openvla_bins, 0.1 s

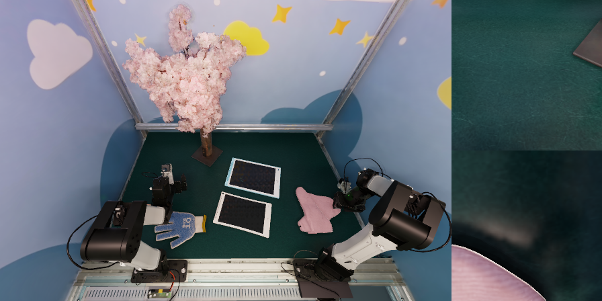R 540 270 792, -1 63 77, 98 17 -13, 52. L -258 128 826, -8 -46 89, 100 -5 6, 95. Camera 799, 1 -64 -77

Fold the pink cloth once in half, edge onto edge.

128 128 128 128 128 128 137 128 128 128 128 128 128 255
